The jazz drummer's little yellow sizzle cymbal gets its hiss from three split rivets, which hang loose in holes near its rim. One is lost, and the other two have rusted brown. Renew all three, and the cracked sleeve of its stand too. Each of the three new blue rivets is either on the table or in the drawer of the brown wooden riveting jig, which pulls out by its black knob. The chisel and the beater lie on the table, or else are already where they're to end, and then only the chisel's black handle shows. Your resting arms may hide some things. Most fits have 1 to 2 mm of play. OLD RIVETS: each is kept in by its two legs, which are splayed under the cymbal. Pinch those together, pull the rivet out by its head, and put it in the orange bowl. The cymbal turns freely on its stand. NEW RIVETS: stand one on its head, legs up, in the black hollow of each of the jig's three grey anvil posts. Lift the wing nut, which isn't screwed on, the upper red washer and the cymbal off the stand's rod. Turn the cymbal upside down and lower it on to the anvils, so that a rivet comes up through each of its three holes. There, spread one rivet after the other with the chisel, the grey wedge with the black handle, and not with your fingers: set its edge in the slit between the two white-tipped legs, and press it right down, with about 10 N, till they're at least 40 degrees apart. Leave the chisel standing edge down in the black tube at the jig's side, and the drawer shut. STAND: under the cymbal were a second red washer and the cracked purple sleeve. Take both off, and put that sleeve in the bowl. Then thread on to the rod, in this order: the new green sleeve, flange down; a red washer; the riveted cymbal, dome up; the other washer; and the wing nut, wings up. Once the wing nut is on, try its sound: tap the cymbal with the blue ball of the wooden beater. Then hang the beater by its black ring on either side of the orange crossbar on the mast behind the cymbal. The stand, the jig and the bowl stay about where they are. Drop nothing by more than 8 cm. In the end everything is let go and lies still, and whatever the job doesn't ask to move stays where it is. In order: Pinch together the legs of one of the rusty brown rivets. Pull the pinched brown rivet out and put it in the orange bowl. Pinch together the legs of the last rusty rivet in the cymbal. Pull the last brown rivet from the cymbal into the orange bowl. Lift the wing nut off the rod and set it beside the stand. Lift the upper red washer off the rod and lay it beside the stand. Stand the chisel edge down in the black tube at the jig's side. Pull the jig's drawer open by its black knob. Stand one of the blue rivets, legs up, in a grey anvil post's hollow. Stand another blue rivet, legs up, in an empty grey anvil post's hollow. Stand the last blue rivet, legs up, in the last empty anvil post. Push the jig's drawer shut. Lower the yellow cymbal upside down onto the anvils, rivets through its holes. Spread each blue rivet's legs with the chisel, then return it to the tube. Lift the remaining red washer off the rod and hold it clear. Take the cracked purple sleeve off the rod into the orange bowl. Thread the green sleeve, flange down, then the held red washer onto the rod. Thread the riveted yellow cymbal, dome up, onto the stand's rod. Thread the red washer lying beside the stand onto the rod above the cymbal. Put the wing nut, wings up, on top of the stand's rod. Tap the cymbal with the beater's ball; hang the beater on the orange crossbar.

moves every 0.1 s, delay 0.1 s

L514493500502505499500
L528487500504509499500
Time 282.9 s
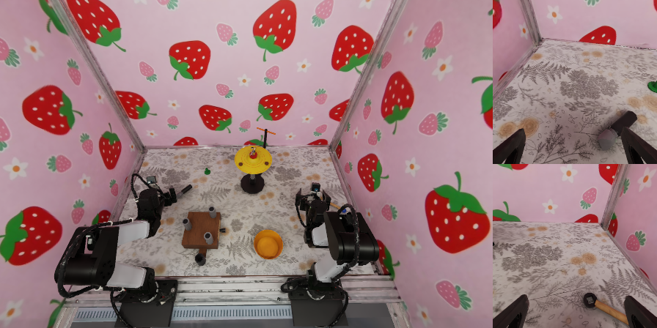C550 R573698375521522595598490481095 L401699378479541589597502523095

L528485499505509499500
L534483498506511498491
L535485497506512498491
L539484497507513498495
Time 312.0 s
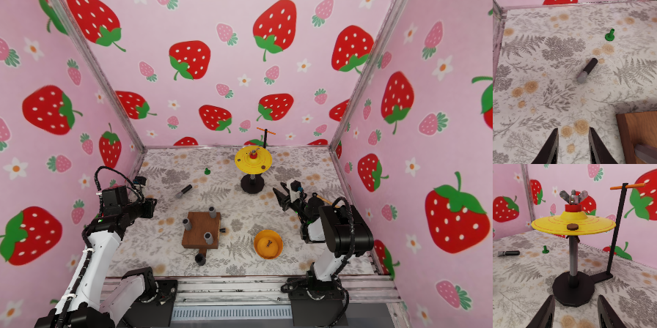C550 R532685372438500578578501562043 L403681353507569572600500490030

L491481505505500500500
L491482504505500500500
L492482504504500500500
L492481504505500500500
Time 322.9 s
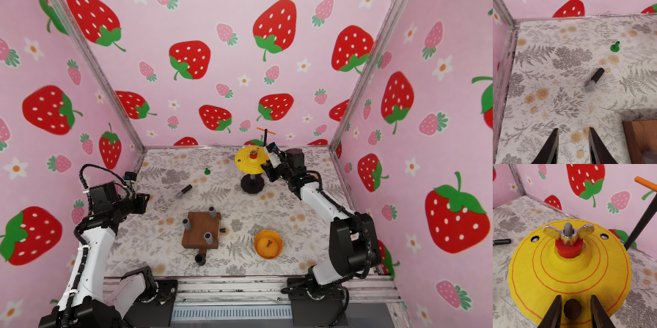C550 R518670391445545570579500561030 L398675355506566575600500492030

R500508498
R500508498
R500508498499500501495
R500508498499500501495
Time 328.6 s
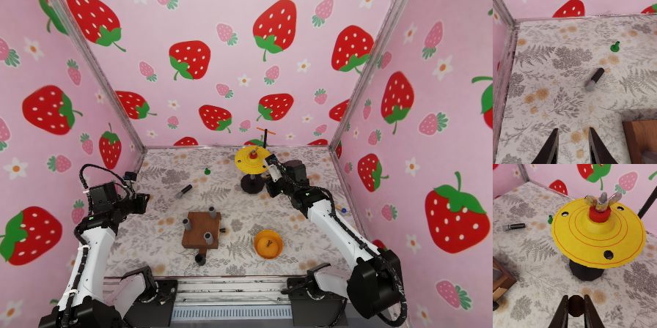C550 R518668368451555568581501558017 L398675355506566575600500492030

R506525459492506495500
R506524461492506495500
R507525461492506494500
R508526461492507494500
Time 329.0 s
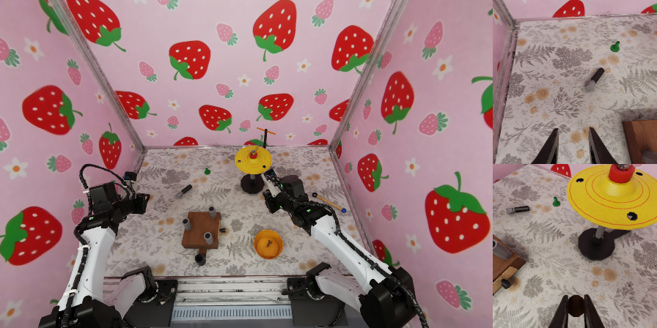C550 R517675354454561565583502556017 L398675355506566575600500492030

R509526462492507494500
R510527462492507494500
R510527462492508494500
R510527463493508494500
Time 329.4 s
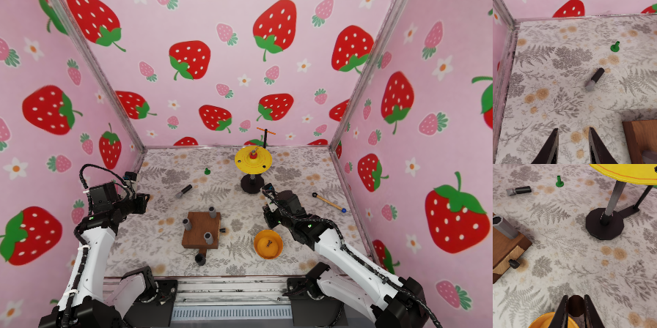C550 R517682343458566562584502555017 L398675355506566575600500492030

R512528463493508494500
R513526467494509494500
R514523471494509494500
R513518477495509494500
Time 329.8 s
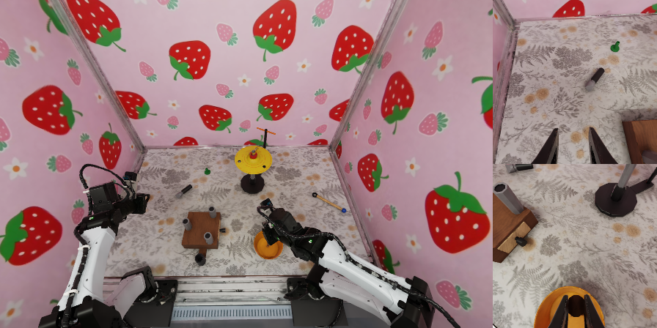C550 R516690331461571559585502553017 L398675355506566575600500492030

R514517484496508495500
R513516488498507495500
R513515491498506496500
R510511492499505496500
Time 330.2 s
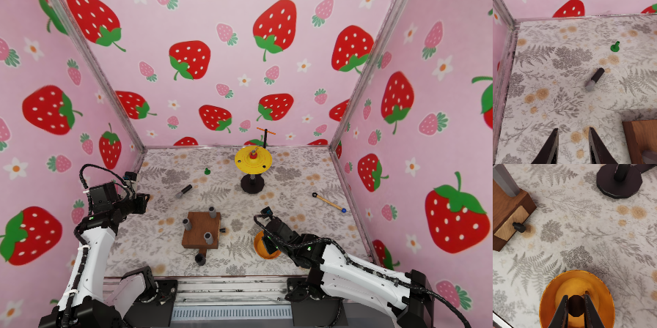C550 R517695325465574557587502550017 L398675355506566575600500492030

R509509494500504497500
R508508494500504496500
R509509495500503496500
R508508495500503496500
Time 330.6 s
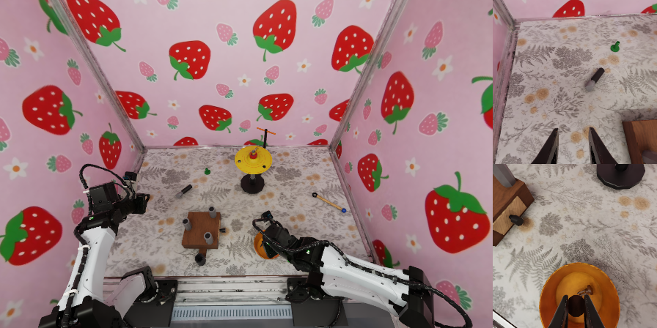C550 R518697323467575557588503548017 L398675355506566575600500492030

R509507497500503496500
R508504498500503497500
R508502500501503497500
R508502500501502496500
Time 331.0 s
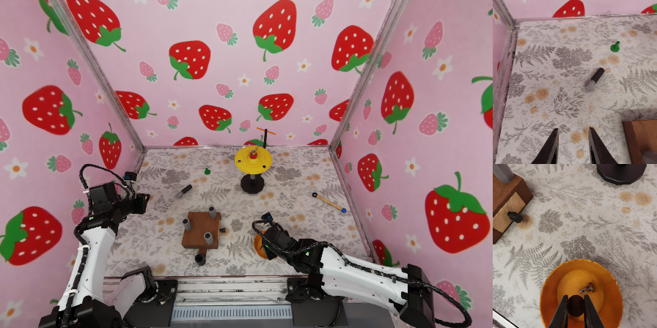C550 R518699322467576556588503547017 L398675355506566575600500492030

R508502500501501496500
R507502500501501496500
R506501499501501497500
R505501499
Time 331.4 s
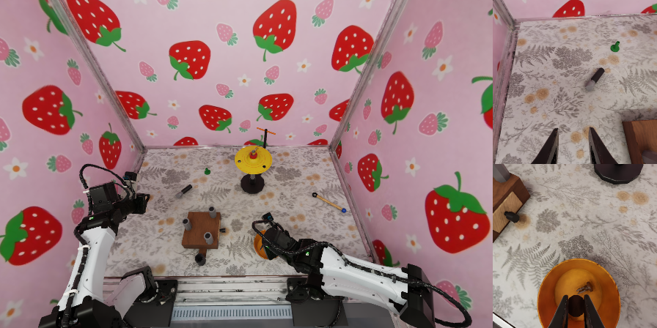C550 R519699322469576557589501546017 L398675355506566575600500492030

R504501500
R502501500
hold
hold
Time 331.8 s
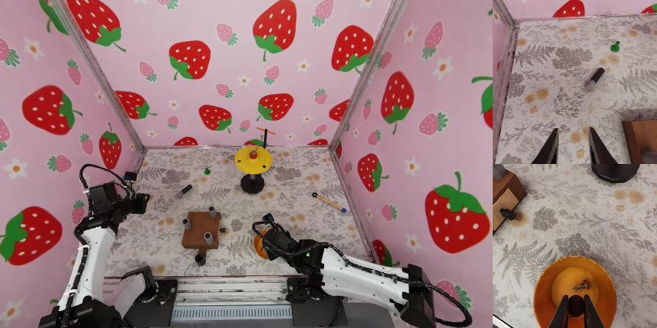C550 R520699321470576558589500546017 L398675355506566575600500492030

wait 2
R494508503501500503500
R489516505502500506500
R488514506502500507500
R490510505502500506500
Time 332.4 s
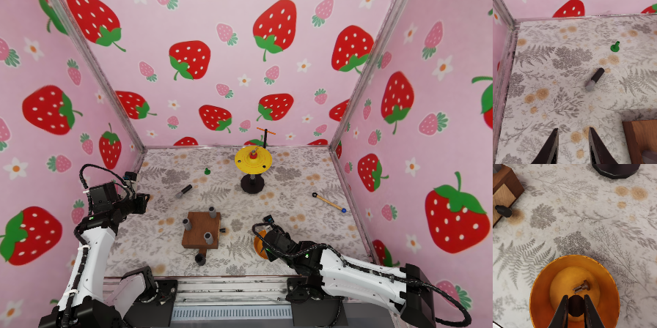C550 R520703321470576558589500546017 L398675355506566575600500492030

R491505504502500505500
R494508502501499503500
R496508501
R497506501500500502500
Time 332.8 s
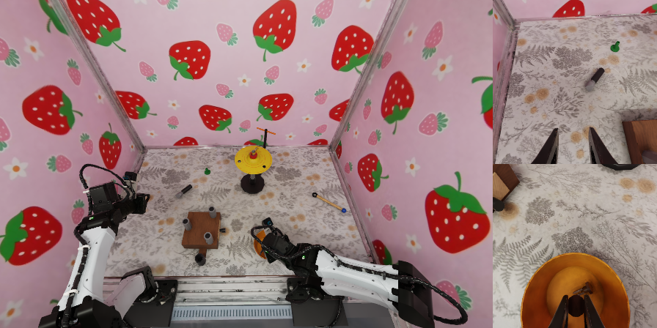C550 R520708322471576558589500546017 L398675355506566575600500492030

R496505501
R497505501500500501500
R497506501
R498506501
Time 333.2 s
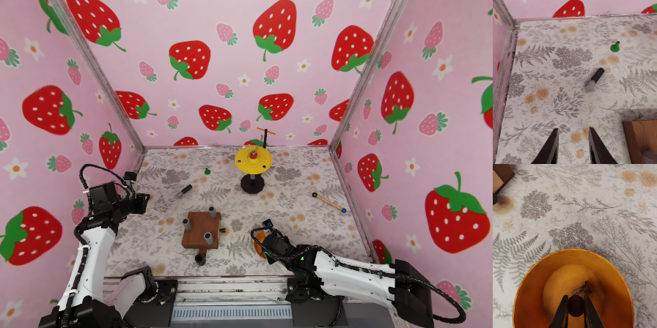C550 R521711321472577557589499546017 L398675355506566575600500492030

R497503502
R496499502
R494497503501500502514
R494496502500500502514
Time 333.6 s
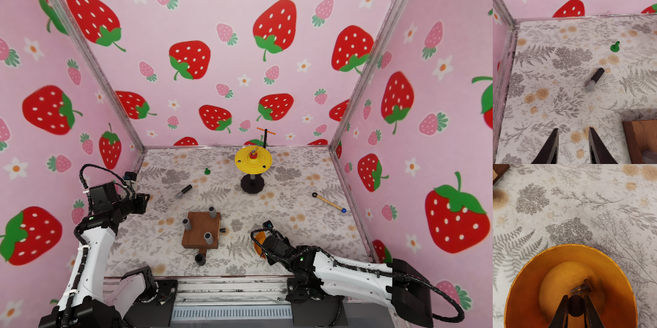C550 R521713321472577557589498546019 L398675355506566575600500492030

R495496502500500502510
R495495503501500503500
R494494502501500503500
R495495502
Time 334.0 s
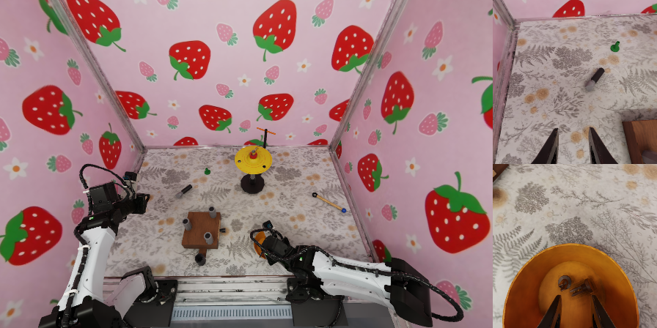C550 R521713321472577557589498546030 L398675355506566575600500492030

R496496501
R497496501
R497497500
R498497501
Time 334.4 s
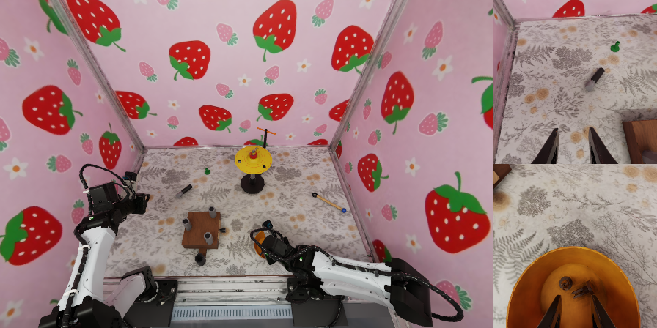C550 R520713321471577557589499546030 L398675355506566575600500492030

R498498501
hold
hold
hold
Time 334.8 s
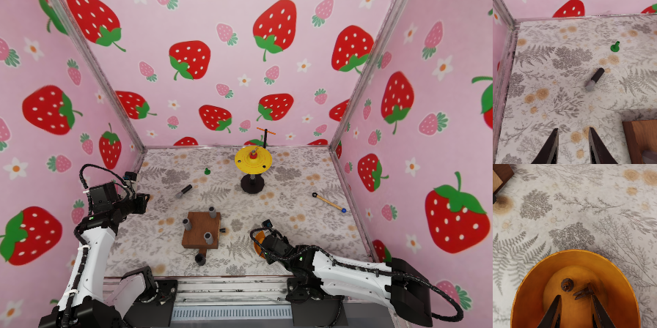C550 R520712322471576558589500546030 L398675355506566575600500492030

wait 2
R501486499 L513497506500503500500
R501472500 L527494511501505500500
R502466500 L532492514501506500500
R515471504500502498500 L532488517502504500500
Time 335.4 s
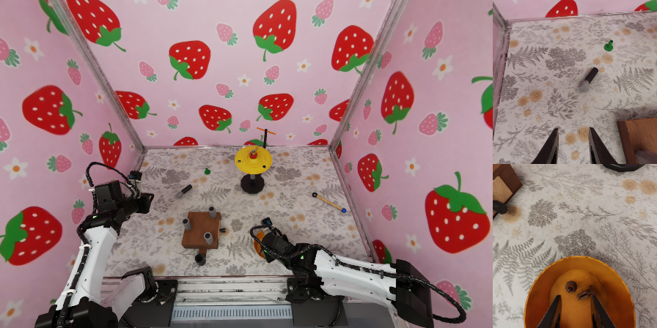C550 R517703323467573559589503546030 L406676356512567573599500484030

R529481507498503494500 L531484520503503500500
R537485510498504493500 L533481523504502500500
R528490505498501493500 L524482519504501499500
R528493506499500494500 L523483519504500499500
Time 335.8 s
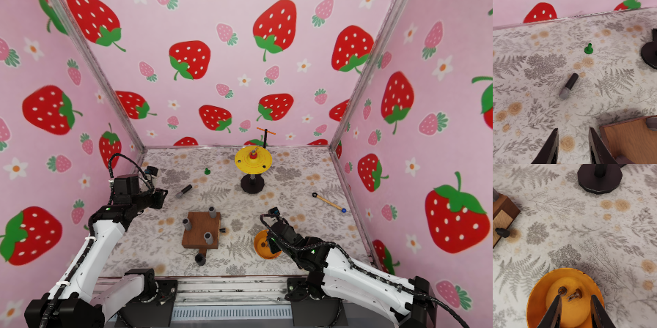C550 R525694328471572563593504538030 L419674361518567572597499476030

R532495510499501494500 L526482519504501499500
R538492516500503495500 L535481522504503499500
R526494510500500495500 L527482518504502499500
R522492510501497496500 L525483519505501499505
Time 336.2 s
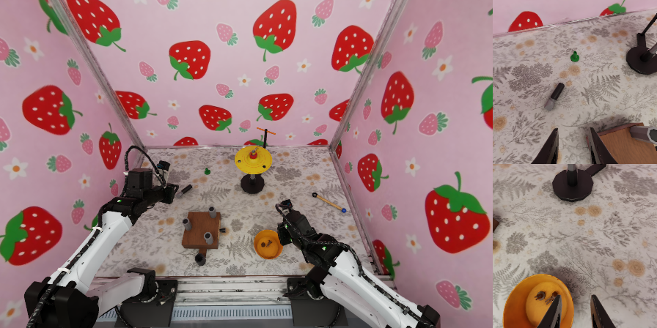C550 R535691333478571566595503530030 L428672365522566572596499472030

R523492511500497497500 L528483519505502499505
R531488517501501498500 L535482523504504499500
R520490512 L528483519504503499500
R517491512501496498500 L528482520504502499500
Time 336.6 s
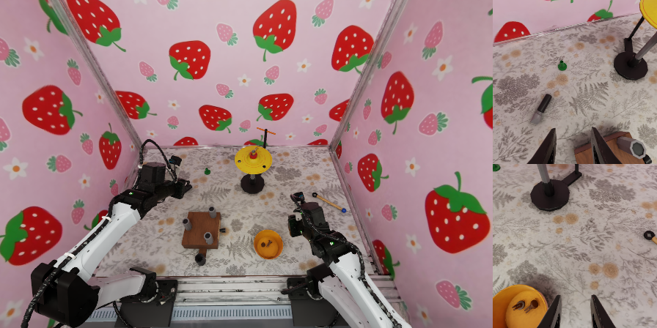C550 R547686339485570570598500521030 L439670370527565571594499465035

R519491514501496499500 L531483519504503499500
R527487520502500499500 L537482522504504499500
R518488516503498499500 L529485518504503499500
R515486517504497500500 L528485518504503499505
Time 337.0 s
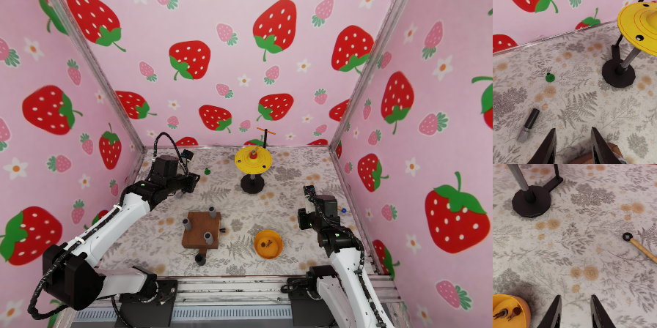C550 R555684343488571570599500516030 L449667374531564570592499461035

R519485519504498500500 L531484519504503499505
R527481524505501500500 L538482522504504499500
R519485520505499500500 L531485518503504499500
R515487518505498500500 L530486517503504499500
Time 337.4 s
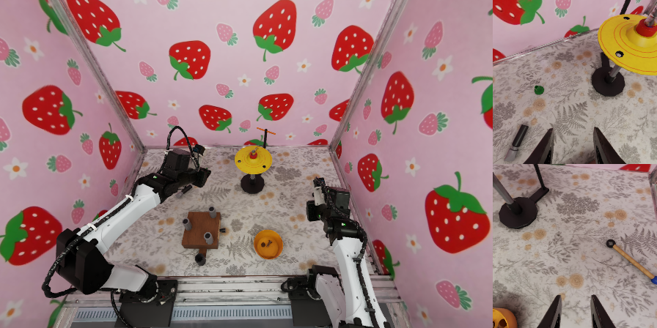C550 R565679350492570571599500511030 L461665379536562569589499454040

R516487516504499500500 L532486518503504499500
R522483519505501500500 L540486520503505499500
R516486516505500499500 L533490515502505499500
R506492510503498499500 L531491515502505499500
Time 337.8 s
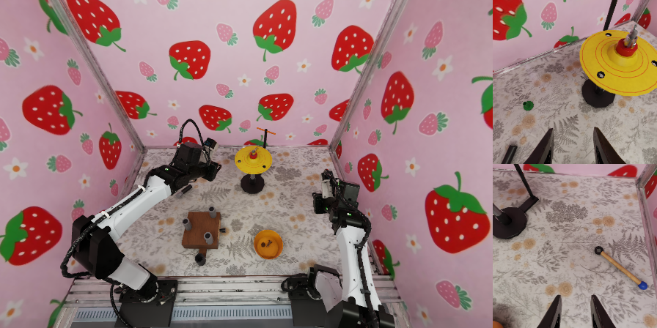C550 R571677355494568573600501508030 L470662383540561569587499450040

R499497504502496500500 L533490516502505499500
R498497502502497500500 L540487519502506499500
R498498502501497500500 L533491513501506500500
R498499501 L533495511500506501500
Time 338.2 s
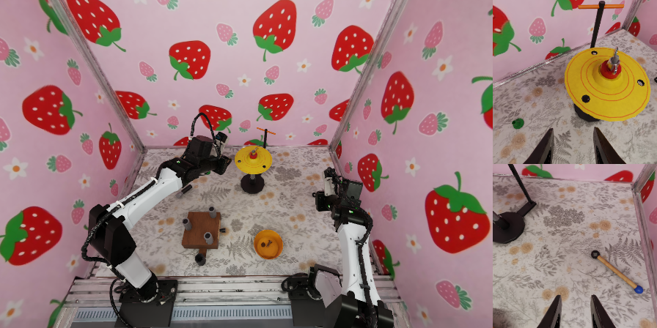C550 R572675356494567574600501508030 L482658390545557568584499445040

R498499501 L532497511499506501500
R498499501 L535496513500507501500
L532499510499507502500
L527501506499507503500
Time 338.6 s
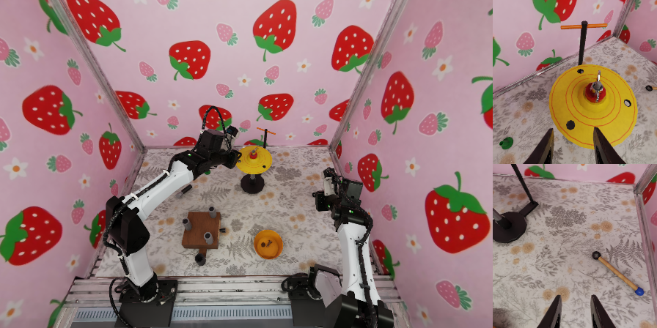C550 R571675356492567574600501510030 L491655394549556567581499442040

L522501505499506503500
L518502504499505503500
L515504503499504502500
L514505503499504503500
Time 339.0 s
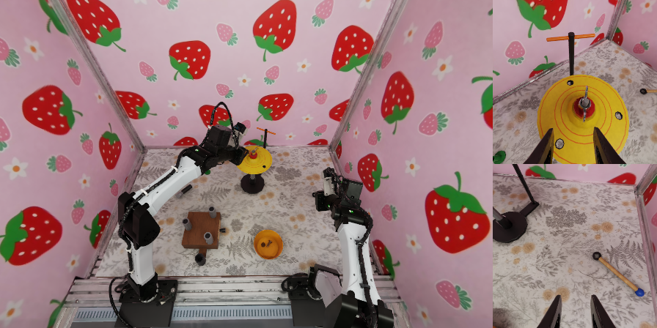C550 R571675356492566574599500510030 L498653396552555565579499438040

L512505502499504503500
L512504503499504502500
L512505502499504502500
L512505502499504502500
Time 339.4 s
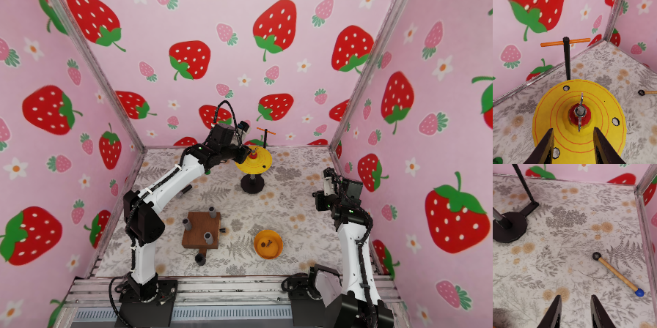C550 R571675356492566574599500510030 L500653398553555564577499437040

L510506501499503503500
L507506499499503503500
L505506499499502503500
L504506499499502502500
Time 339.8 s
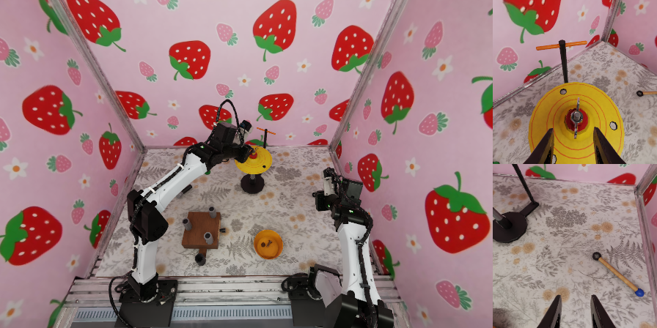C550 R571675356492566574599500510030 L502653398554556563577499436040

L504505500
L504506500
L504505500
L503504499
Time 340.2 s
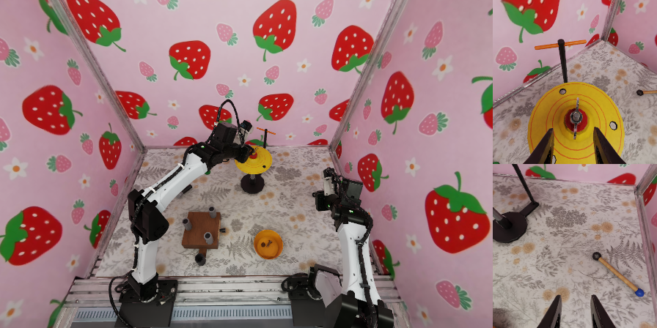C550 R571675356492566574599500510030 L502654398554556563576500435040

L501502499
hold
hold
hold
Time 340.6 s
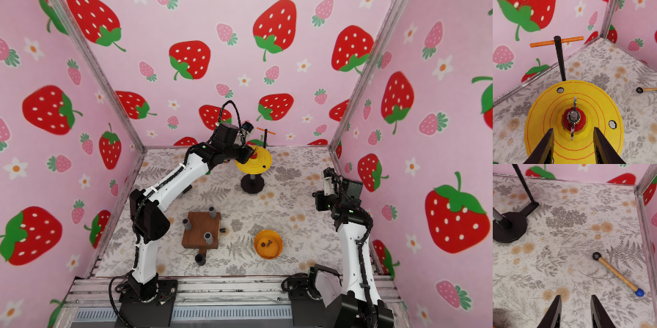C550 R571675356492566574599500510030 L503655398554557562575500434040

L503505505
L506510509
L508512511501499499500
L508514511
L507510510
L506507509
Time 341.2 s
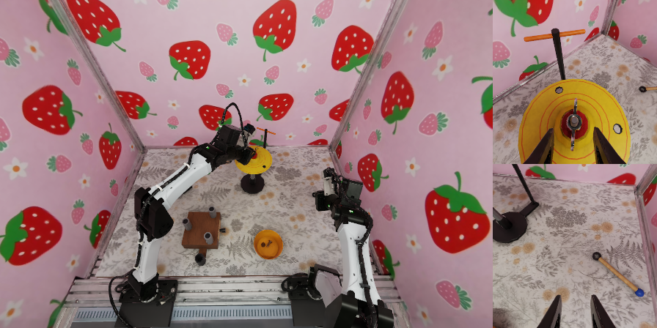C550 R571675356492566574599500510030 L505659400554558561575500434040

L505507507
L505510506
L504513506500499500500
L504515506
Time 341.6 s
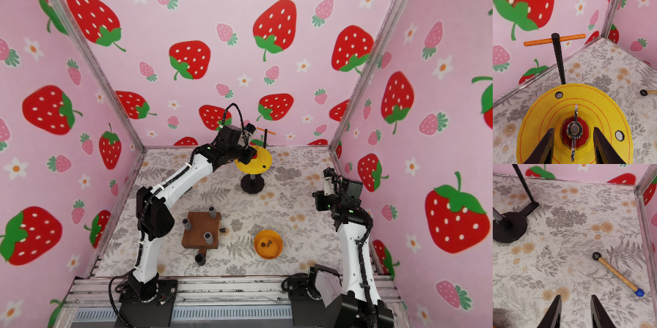C550 R571675356492566574599500510030 L506659401554556562575500434040

L504516506
L503512504
L502508503
L502505503
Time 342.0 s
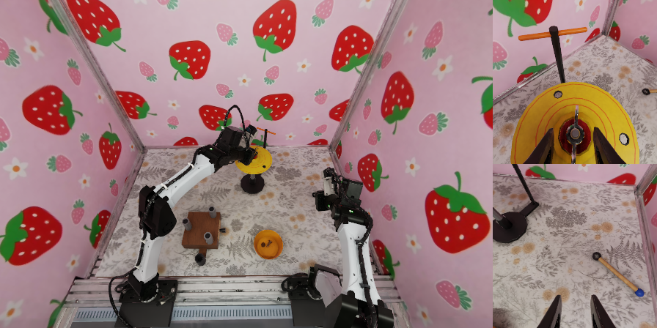C550 R571675356492566574599500510030 L506662402554557562575500434040

L501506502
L501506502500499500495
L501506502500499500495
L501503501500500500494
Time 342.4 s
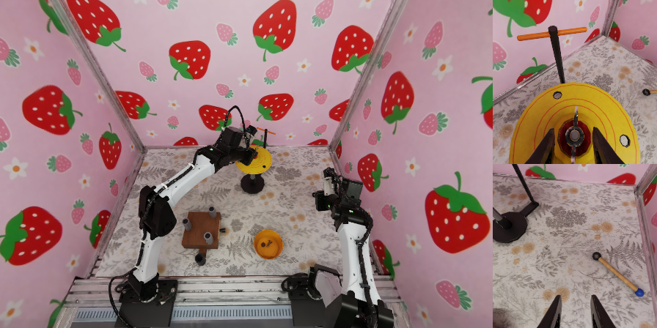C550 R571675356492566574599500510030 L507663402554557562575500434037

L500502501500500500494
L500502501500500500494
L499502501499500500494
L499502500499500501494
